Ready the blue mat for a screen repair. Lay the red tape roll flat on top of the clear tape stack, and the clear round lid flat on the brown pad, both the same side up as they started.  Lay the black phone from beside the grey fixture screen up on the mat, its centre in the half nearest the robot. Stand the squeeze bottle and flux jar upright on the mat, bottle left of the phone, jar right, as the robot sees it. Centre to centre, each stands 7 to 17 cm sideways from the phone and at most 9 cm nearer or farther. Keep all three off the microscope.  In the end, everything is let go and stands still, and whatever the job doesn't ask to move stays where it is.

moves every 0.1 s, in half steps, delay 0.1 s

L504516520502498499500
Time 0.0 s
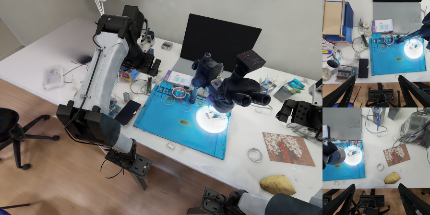C555 R609604312518589541590501456095 L486604372521588542591499458095

L506532539502496499500
L510548559504494498500
L512554573506492499500
L513552579510490498500
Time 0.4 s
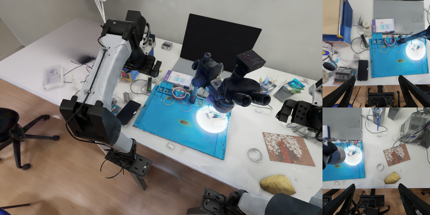C555 R609604312518589541590501456095 L487610376521589541591498459095

L509530561510492498500
L512526562512492497500
L512528567512492497500
L515544574510492498500
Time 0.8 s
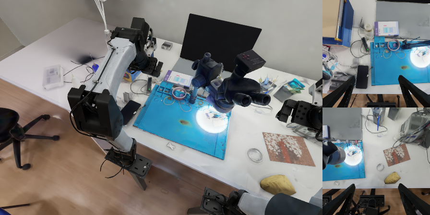C555 R609604312518589541590501456095 L489617385520587544592498462095

L511538561508492499500
L512538562508492499500
L514534566513492499500
L516544576513492499500
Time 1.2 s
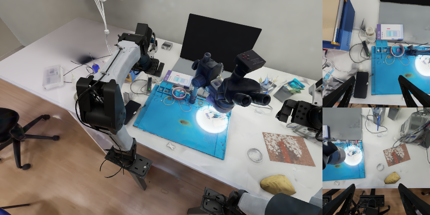C555 R609604312518589541590501456095 L490625394519587546594498465095

L513538560508492499500
L512538562508492499495
L513536569510492498495
L514544577510492498500
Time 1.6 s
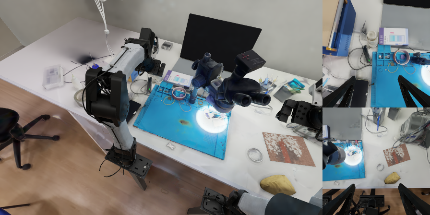C555 R609604312518589541590501456095 L492632402518586548595498468093

L511538561508492499500
L512534558508492499500
L511526554511492500500
L511528556511494500500
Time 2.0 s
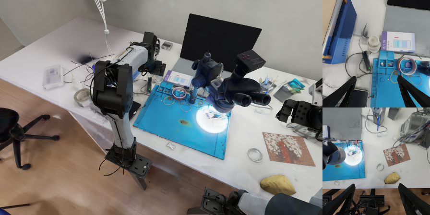C555 R609604312518589541590501456095 L493640411517585550596498471090

L510528552508494499500
L508518544508494499500
L509510540508494499500
L507502536508496499500
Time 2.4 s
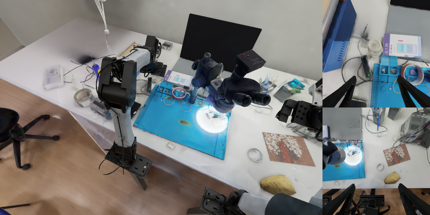C555 R609604312518589541590501456095 L495647417516584552596499473090

L508498534508496499500
L507496532508496499500
L507494532509496500500
L507496530507496501500
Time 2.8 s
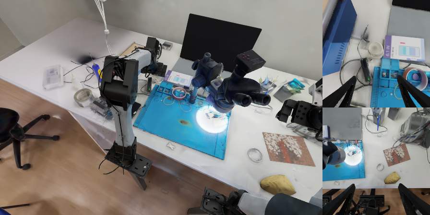C555 R609604312518589541590501456095 L495649420515584553597499475090

L508496527506498499500
L506492524506498499500
L506490519506498499500
L505488517506498499500
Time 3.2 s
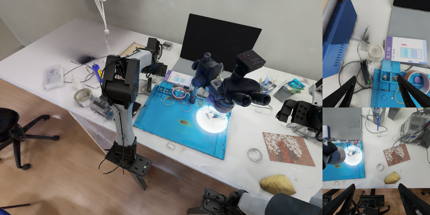C555 R609604312518589541590501456095 L495650422515583554597499475090

L505488515
L504488514
L504488514
L503490512
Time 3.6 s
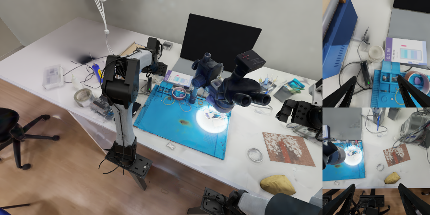C555 R609604312518589541590501456095 L496650423515583555597499475090

L503494507
hold
hold
hold
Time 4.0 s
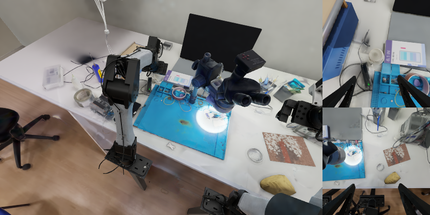C555 R609604312518589541590501456095 L496649424514582556597499476090

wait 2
L502516514
L507532530
L510550544
L511556545
L508536534
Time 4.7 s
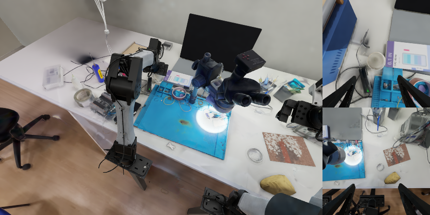C555 R609604312518589541590501456095 L497653427514582555597499476090

L507526532
L507518530
L507520530
L505522522
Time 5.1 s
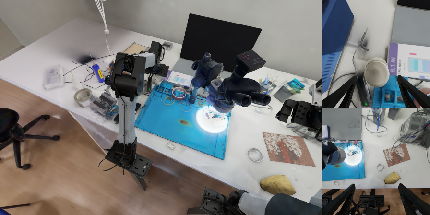C555 R609604312518589541590501456095 L498661433514582555597499476090

L503520516
L503514516
L503512516
L504512514
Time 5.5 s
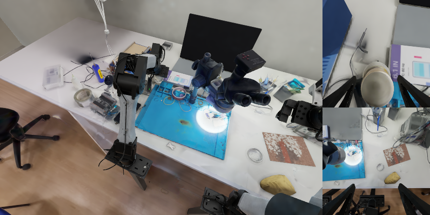C555 R609604312518589541590501456095 L499664435514582555597499476090

L503514512
L502516510
L501512508
L500506504
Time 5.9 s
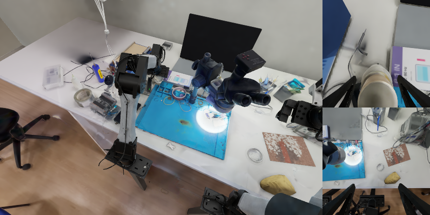C555 R609604312518589541590501456095 L499666437514582556597499476090

hold
hold
hold
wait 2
L500500500500500500460
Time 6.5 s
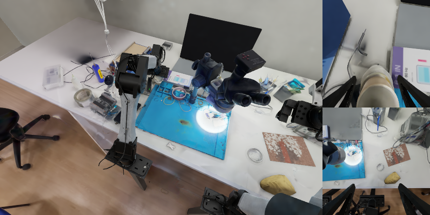C555 R609604312518589541590501456095 L499667437514582556597499476090

L500502500500500500460
L500502500500500500460
L500502500500500500460
L500502500500500500460
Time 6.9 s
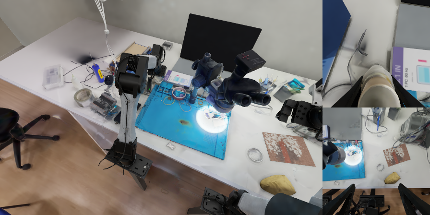C555 R609604312518589541590501456095 L499667438514582556597500476056

L500502500500500500460
L498478501
L495454502
L495422498
L497394493
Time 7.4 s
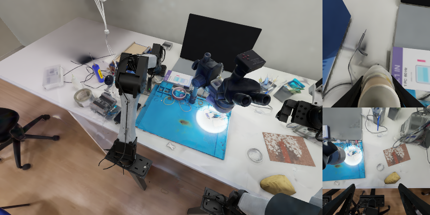C555 R609604312518589541590501456095 L499665438514582555597500476056

L499408459500506500490
L498422426502510499490
L497434403502512499490
L502452394502514499490
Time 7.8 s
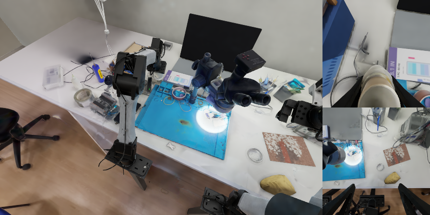C555 R609604312518589541590501456095 L498657433514583554597500476056

L509462400504516498490
L511472401505518498490
L510470432509514496490
L510466437511514495490
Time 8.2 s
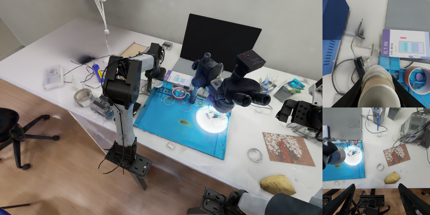C555 R609604312518589541590501456095 L498656416516585550596500470056

L511464434513516494490
L511468416511516495490
L512468433509514496490
L513468435511514495490
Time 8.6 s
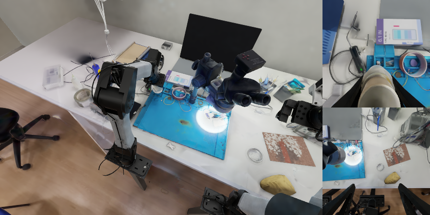C555 R609604312518589541590501456095 L498655405519585550594500466056

L511474430509516496490
L508484409507516497490
L508480429507514497490
L508480429507514497490
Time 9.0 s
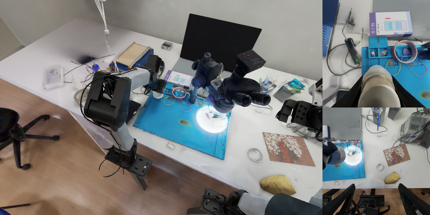C555 R609604312518589541590501456095 L499654394522583551592500461056

L507484425505514498490
L507490405504516498490
L506490423504514498490
L508494424501514497490
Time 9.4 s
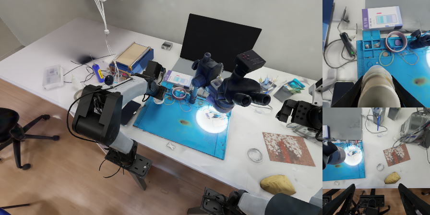C555 R609604312518589541590501456095 L500652383525582551589500455056

L512498418499514498490
L517504403499516498490
L511502421500512500490
L515502426500510500490
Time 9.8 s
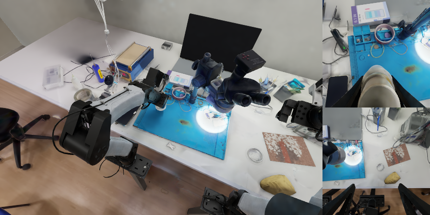C555 R609604312518589541590501456095 L504652371531581549585500448056

L523506427498510501490
L530510415498514501490
L517508434498508501490
L520508441500506500490
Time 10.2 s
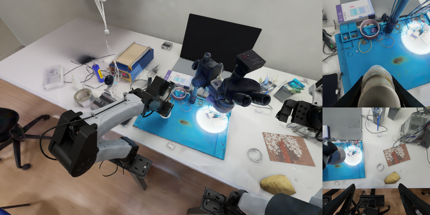C555 R609604312518589541590501456095 L510652359536581546579499439056

L530508443500506500490
L543510433500510500490
L530506450500506500490
L529506457502504499490
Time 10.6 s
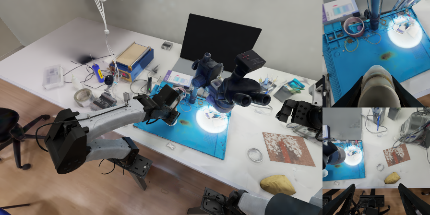C555 R609604312518589541590501456095 L518653349540581542573499432056

L534508457503504501490
L546510449503508501490
L536506462502506499490
L532508479505502496490
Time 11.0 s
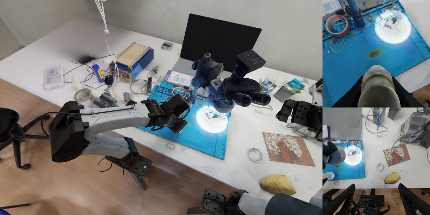C555 R609604312518589541590501456095 L525655340542583538567500426056

L530510489508500492490
L531514491508500492490
L526518489506502493490
L516512497506498493490
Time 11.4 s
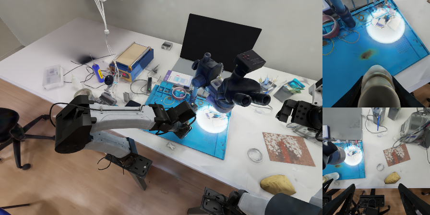C555 R609604312518589541590501456095 L530657337543582537565500424056

L510512502506498493490
L506512504506498493490
L502516505505498496490
L502516504505498496490
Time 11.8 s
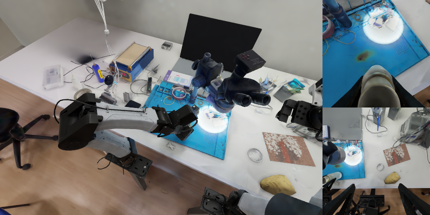C555 R609604312518589541590501456095 L532661336545581537564499423056

L503514503505498496490
L503514503505498496490
L502510504505498496490
L498504505505498496490
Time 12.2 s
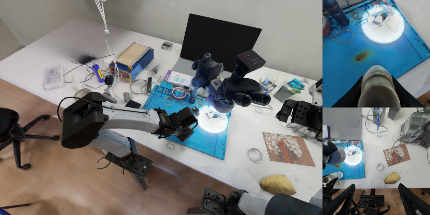C555 R609604312518589541590501456095 L533664335545581537564499423056

L495500504505498496490
L495498504
L495498502
L493498503
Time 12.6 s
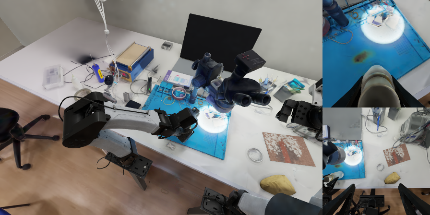C555 R609604312518589541590501456095 L534664336546581537564499423056

L495498502
L496496502
L498496501
hold
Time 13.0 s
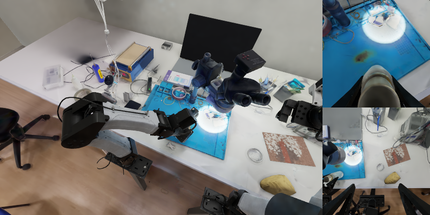C555 R609604312518589541590501456095 L533664336546580539565500424056

hold
hold
hold
hold
L500500500500500500531
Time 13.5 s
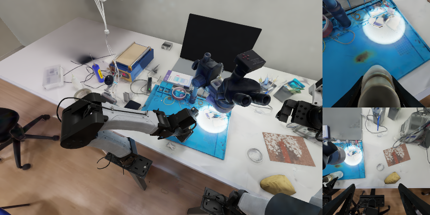C555 R609604312518589541590501456095 L533664336546579539565500424056

L500500500500500500531
L500500500500500500527
L497504499
L497506499
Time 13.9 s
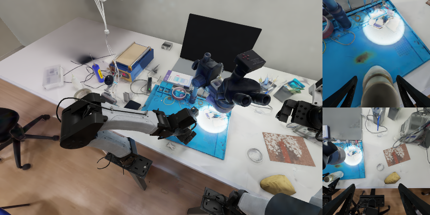C555 R609604312518589541590501456095 L533663336547579540565500424086

L497506499
L486486489
L473466479
L458442468
L450428465
L433436481496494511508
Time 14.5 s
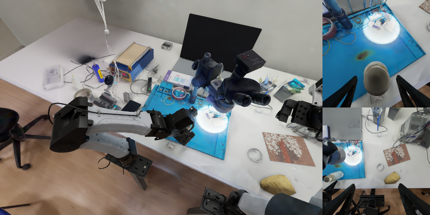C555 R609604312518589541590501456095 L530657333550577539564498423086

L417452499491490515508
L415476506491488519505
L413498521487488521500
L416508528483492521500
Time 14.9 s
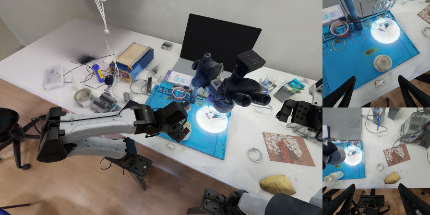C555 R609604312518589541590501456095 L521648333547578542568498427093

L415510540482490519500
L444504518486500513500
L454500514487506510500
L450498520484506509500
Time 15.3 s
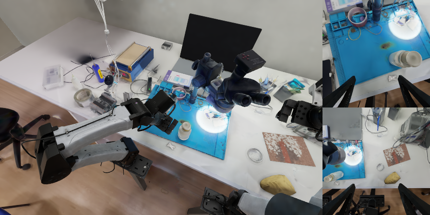C555 R609604312518589541590501456095 L508650341536584541577499436093

L435496535484498509500
L457494521487504506500
L462498517487508506500
L457500521485508506500
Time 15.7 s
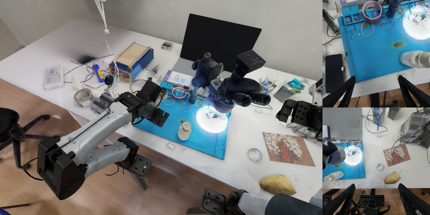C555 R609604312518589541590501456095 L498649347529587540581500442093

L440498537485500506500
L460494524488504503500
L464494522488506503500
L459496527486506504500
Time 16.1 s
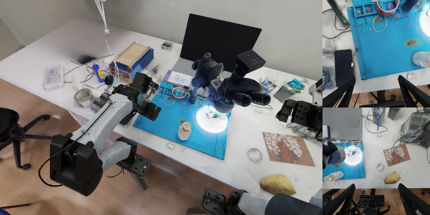C555 R609604312518589541590501456095 L488651354522591536585500447093

L443494540486498504500
L460494528490502502500
L461498526489504500500
L456498530487502501500
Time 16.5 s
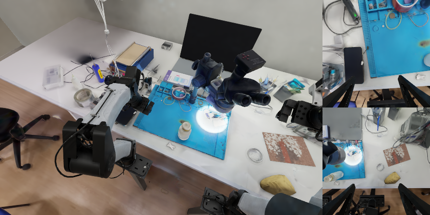C555 R609604312518589541590501456095 L479652360516594531588501452093

L442500543484498503500
L459500531487500501500
L463508525486504504500
L465512520486504504500
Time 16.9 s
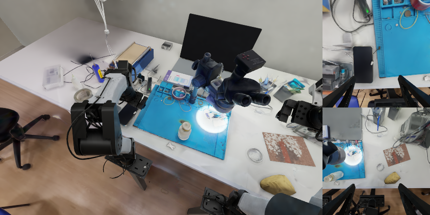C555 R609604312518589541590501456095 L470653366513596526589501455093

L460518524485502505500
L463518520485502505500
L470512517486504504500
L481502512492504501500
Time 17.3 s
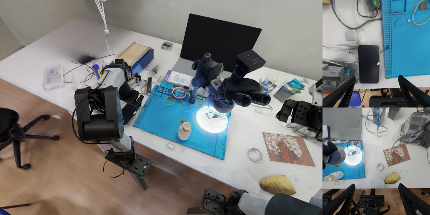C555 R609604312518589541590501456095 L464656370509598520590500456093

L485502506492504501500
L488504503491502500500
L486508504489502500500
L486510504489502500500
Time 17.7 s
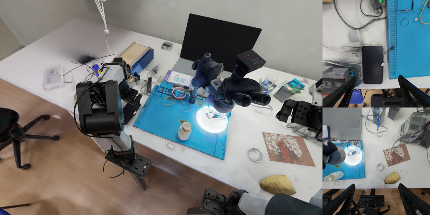C555 R609604312518589541590501456095 L462657372507598518590501455093

L486510502489502500500
L486508504489502500500
L488506503491502500500
L494502501492502497500
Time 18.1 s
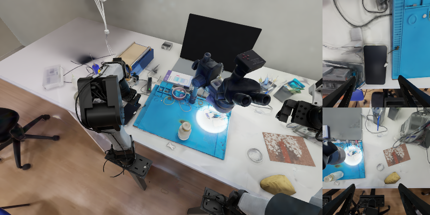C555 R609604312518589541590501456095 L460659374505599514590502456093

L496500495494502496500
L498498496494502496500
L500498496494502496500
L502498495494502496500
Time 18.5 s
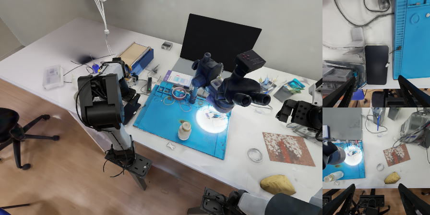C555 R609604312518589541590501456095 L459660374505599514589502455093

L502498495494502496500
L502500495494502496500
L501500493
L504500494
